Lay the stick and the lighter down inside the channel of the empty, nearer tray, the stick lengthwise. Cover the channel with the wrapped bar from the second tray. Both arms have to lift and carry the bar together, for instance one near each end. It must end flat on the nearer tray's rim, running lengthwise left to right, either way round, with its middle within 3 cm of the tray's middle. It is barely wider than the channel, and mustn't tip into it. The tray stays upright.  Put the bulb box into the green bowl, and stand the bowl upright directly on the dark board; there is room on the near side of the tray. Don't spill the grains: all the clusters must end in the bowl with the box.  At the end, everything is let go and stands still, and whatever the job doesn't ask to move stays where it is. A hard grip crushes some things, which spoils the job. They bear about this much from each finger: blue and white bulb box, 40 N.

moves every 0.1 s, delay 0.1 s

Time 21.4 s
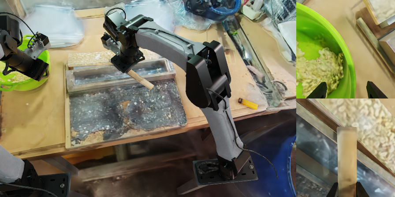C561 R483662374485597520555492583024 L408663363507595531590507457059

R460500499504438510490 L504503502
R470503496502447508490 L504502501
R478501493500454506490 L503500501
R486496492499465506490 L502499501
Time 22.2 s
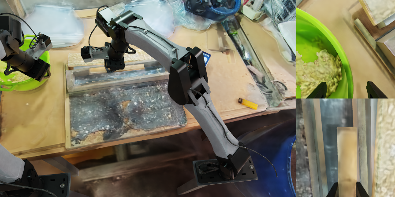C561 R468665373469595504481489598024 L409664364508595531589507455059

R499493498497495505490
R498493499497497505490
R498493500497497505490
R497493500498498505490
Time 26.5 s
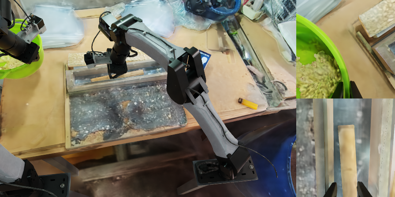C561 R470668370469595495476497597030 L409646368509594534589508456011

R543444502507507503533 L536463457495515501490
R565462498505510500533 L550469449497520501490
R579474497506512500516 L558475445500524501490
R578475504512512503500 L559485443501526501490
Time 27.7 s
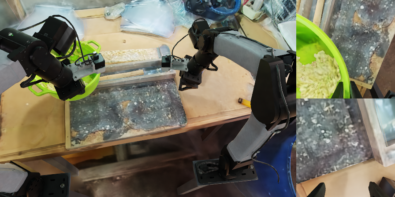C561 R544665359475597506513497599062 L460640327525596513540502409011

R581496499512507497500 L551504465506520498490
R582498496511506496500 L551506465506519497490
R581499495510506495500 L547513469506517497490
R581499495510505495500 L544519473506516498490
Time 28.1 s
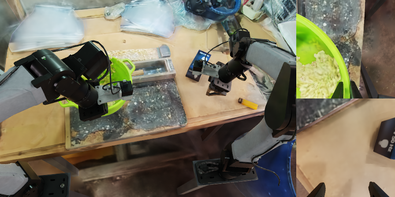C561 R569668357478597511526495596062 L476642314529596507519502402011

R576499495509504494500 L533525484506511498490
R571501494508503494500 L525530493506507499490
R558504495505501495500 L513525502506503499490
R550507496503501496500 L508518507506501498490
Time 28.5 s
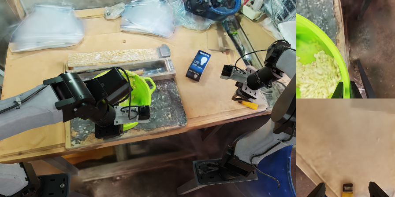C561 R596671353483597517537491592062 L486652306529596502505501400011

R538508499502500497500 L506508509506500497490
R532506503502500497500 L504503509506500498490
R520510503500499498500 L503501507506500499490
R511515502497498500500 L501501506505500499490
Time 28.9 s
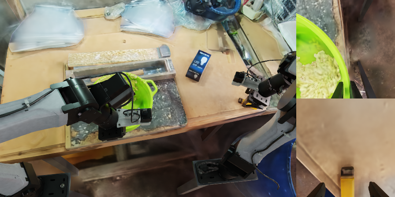C561 R604676350481597514539495592062 L487654306531595504506502400011

R506512502498499500500 L500501506505501500490
R506508503499499500500 L500502505505501500490
R508499505 L499501504504501500490
R507498505 L500500503503501500490
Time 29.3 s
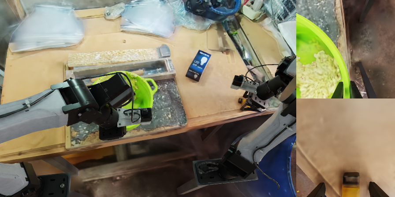C561 R604681349477597509538501593062 L487655307531595506506504400011

R507498504 L500498502
R506498503 L501497501
R506498503 L500498500
R506498503 L500498500
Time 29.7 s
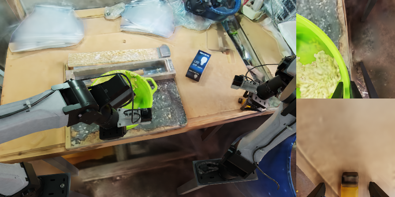C561 R604681349477597509537500593062 L487655308531595507506505400011

R506498503 L500498500
R506498503 L500498499
R505498503 L500498499
R503498502 L500498500
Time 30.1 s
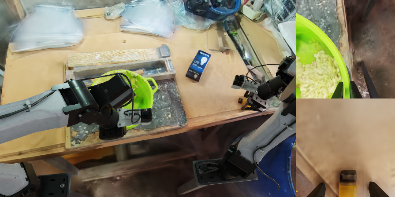C561 R606681350478597510538499592062 L488655308531595507505506400011

R501498501
R500498501
R500497501
R499498500
R499498500
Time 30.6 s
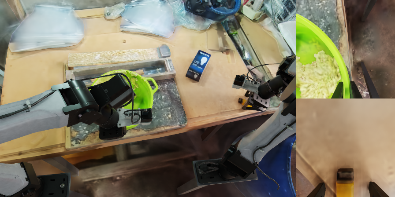C561 R606681350479597510538498592062 L488655308531595507505506400011

R498499499
R498499499
R498499499
R498499499
R499499499
R499499499
R499499499500500500460 L500502499
R499499499500500500460 L500505499
R499499499500500500468 L500509500
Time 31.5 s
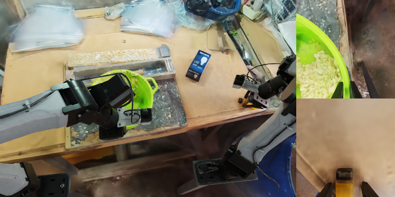C561 R606681350479597510538498592033 L488654308531595507505506400011

R499499499499500500486 L500513500
R499499499500500500488 L500515500
R499499499500500500488 L501514500
R499499499500500500488 L502512501
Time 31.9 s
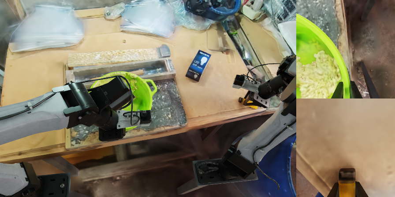C561 R606681350479597510538498592022 L487657308530595507505506400011

L502510501
L502508501
L502507501
R499494499 L502507501
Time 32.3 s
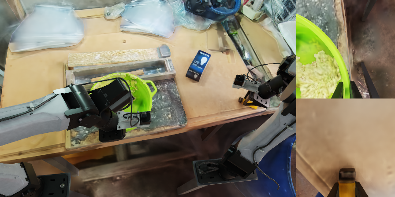C561 R606681350479597510538498592022 L487659308531595508505506400011

R499489499 L501507500
R499475499 L501507500500500500536
R500463499 L500507500500500501536
R496457502 L499507499499500501525
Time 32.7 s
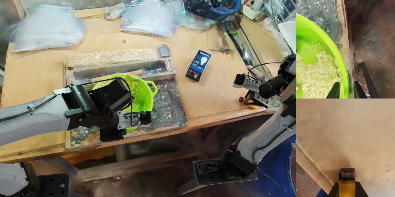C561 R606678350479597510538498592022 L488658308533594509505508400033

R489457503499498500490 L496508497
R469464505498495501490 L496508496498500503500
R451469510498492502490 L497506497
R435473515498490502490 L498499498
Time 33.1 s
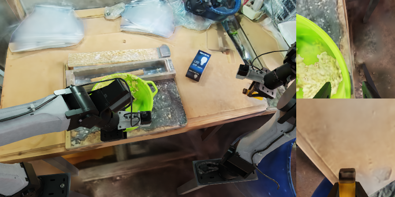C561 R602666353481597512534495594022 L488659309533594509505508400046

R428475520500490502490 L498494498
R425478524501490501490 L498477498
R425481525501491502490 L498461498
R426481527502492502490 L498443498
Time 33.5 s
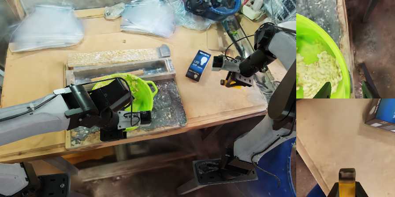C561 R578659359479597508516495599022 L488657309532594509505508400046

R426483528501492502490 L495438496
R425488528500492502490 L486447499497500503500
R424495527498491502490 L479458503496500503500
R425497526497491501490 L468479518495500501531
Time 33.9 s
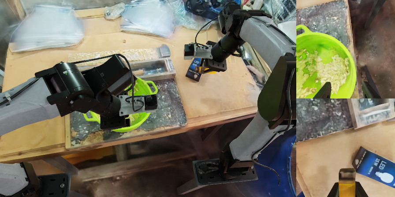C561 R552652367477597510500489599022 L491637311537592512505511401046

R425497527497491501490 L461490532495500498531
R427501527498491500490 L457503546495502493515
R430508524498491500490 L459510551496506489500
R441522519497492499490 L462519554497508486500
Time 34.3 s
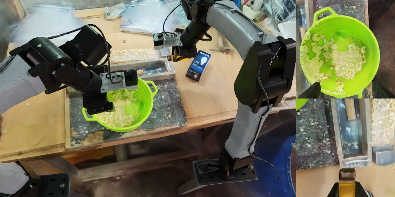C561 R527648376474596509485487598022 L477635326537592514513510401077

R452533516496494499490 L469525558498510484500
R470541510496497498490 L473527561499511482500
R482543508497499499490 L474525564500511480500
R490535508 L474520566503510479500
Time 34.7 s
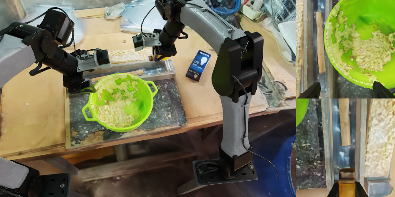C561 R513655379474597504476490597022 L460645346546588510514504401077

R492531509 L474512571505509478500
R492526509 L474510570506508478500
R493522508 L473511568505507478500
R493521507 L476513557503507480500
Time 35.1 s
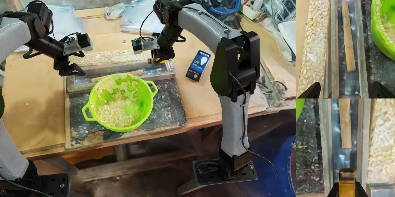C561 R512658380474597504476490597022 L448654370558580512512506401077

R494521505 L479513548501506481500
R494521505 L485512531498505483500
R494521505 L490511520496504484500
R495518503 L496509506494503486500
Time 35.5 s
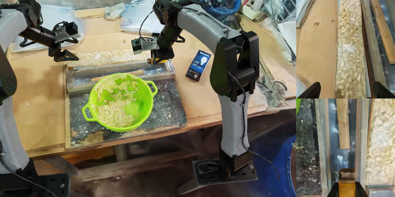C561 R512660381474596504476489597022 L438661390567573516509513401077

R496511502 L500508499493502488500
R498502501 L503504493492501490500
R499498502 L504501492492501491500
R500498500 L503499492493500491500
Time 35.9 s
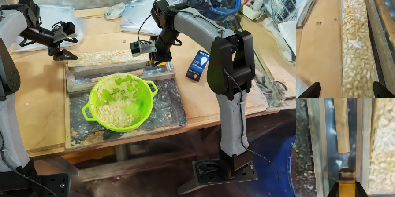C561 R510664381474597503477490597022 L437663393570570515507513401077

R500498500 L503500492492500491500
L503502491492500491500
L503502491492500492500
L502502492493500493500
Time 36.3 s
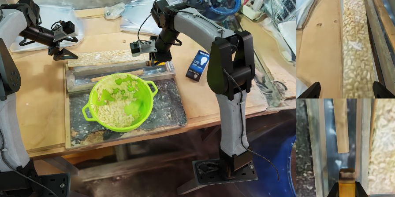C561 R510664381474597504477490597022 L437663393572569514507512401077

L502500493494500495500
L502498496497500497500
L502497497
L501499499
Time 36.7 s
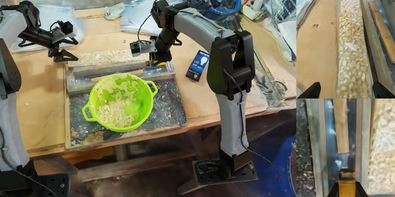C561 R510664381474597504477490597022 L437664391575565510508506401077

hold
hold
R500498501
R500503500500500500490 L501500500500499505505
R500507499499500499490 L502500499499499509505
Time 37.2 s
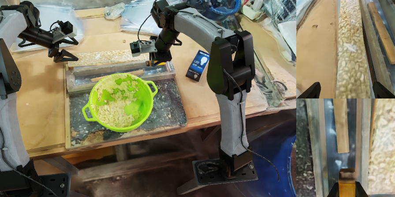C561 R510664381474597504477490597022 L438663391575565510508506400078

R500515498497500498490 L502501498499499512500
R501522496495500497490 L501500498499498515500
R502527495494500497490 L503502498498499516500
R502527495494500497490 L503502497498498517500
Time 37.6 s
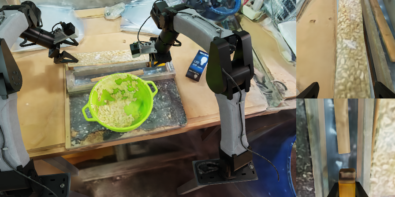C561 R511667381475597502477492597022 L438666390571570508508504400081

R502521495495500497490 L501506497497498516500
R501518495496500498490 L499510497496498515500
R501515496496500498490 L498512497496498512500
R501513496497500498490 L497515497496498509500
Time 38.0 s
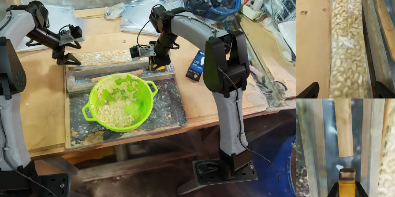C561 R511671381477597499477496597022 L439669389563577505507501400081

R501511496497500498490 L498514498496499507500
R501509496 L498514497496499506500
R501508496498500499514 L499514497496499505500
R501508497498500499508 L499512498497499505500
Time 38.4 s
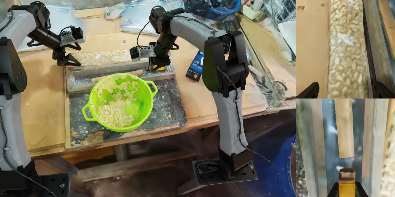C561 R511672381477597498477496597023 L438670389562579504508500400081

R501508497498500499504 L499510498497499505500
R501507497 L499510498497499505500
R501505497 L499510498497499505500
R501502498 L499510498497499505500
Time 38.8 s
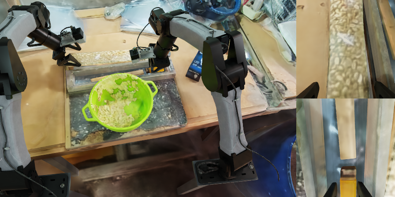C561 R511674380478597497477498597030 L438670389561579504508499400081

L500509498497499504500
R500494501 L500507499498500503500
R500489501501500501500 L500504499
R499474502503500502500
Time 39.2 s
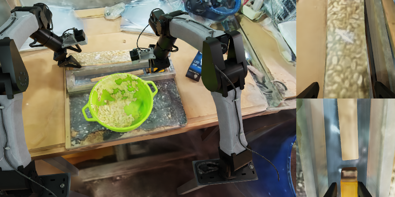C561 R511674380478597496477499597030 L438673389558581503508497400081

R498459503506500503500
R498445505507500504500 L500498500
R498433506509500505500 L500498500
R506430506509510505500 L500498500
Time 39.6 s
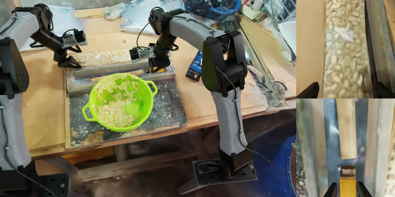C561 R511672381478597497477497597030 L438673388558582502508497400081

R515434504508519504500 L500498501
R529447505505535503500 L500497501
R541461506502546502500 L500498501
R551475512500556502540 L500498501
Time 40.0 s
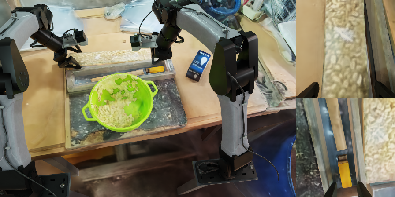C561 R513659381475597505495493600030 L438673388558582502508496400081

R552479520502562502540 L500498501
R550480522504564503540 L500498501
R549478523506565504524 L500498501
R549477523507565504513
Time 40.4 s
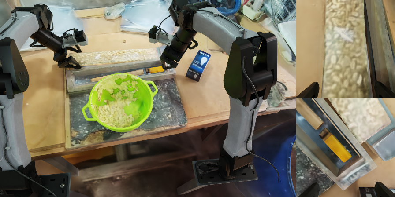C561 R528660383483598511550499586085 L438673388558582502508496400081

R550477524509566504500
R551478523509566504500
R552478522510567504500
R552479522511565504500
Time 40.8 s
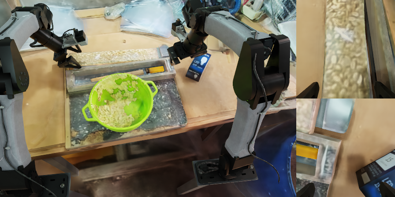C561 R543661387492598517592500540092 L438673388558582502508497400081

R552479521512563503500
R547481519512556502500
R542482517512550501500
R532489514511537500500
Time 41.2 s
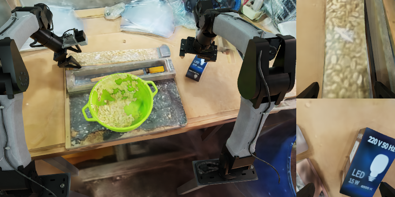C561 R557663390503598521599501484092 L438673388558582502508497400081

R525497511509526499500
R518506508506516498500
R515512508503510497500
R513517507500506496500
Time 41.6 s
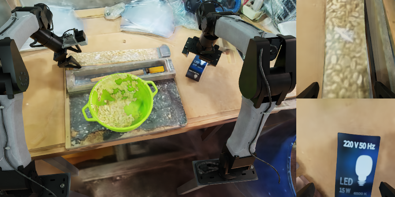C561 R561666390507597522592502460092 L438673388558582502508497400081

R513523505498504495500
R513520504498504495500
R513513504499503496500
R512503506501503496500
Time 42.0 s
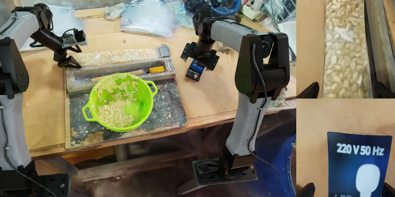C561 R562674389509598515591498459092 L438673388558582502508497400081

R512498507503503496500
R512496507503503497500
R511495507504502497500
R511495507503502497500
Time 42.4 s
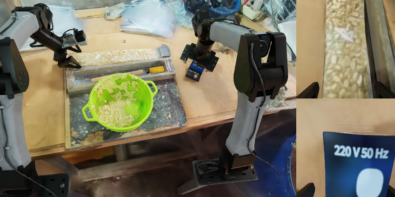C561 R562675389509598515591498458092 L438673388558582502508497400081

R512495507503502497500
R510495506503502497500
R507496505502501497500
R503496504
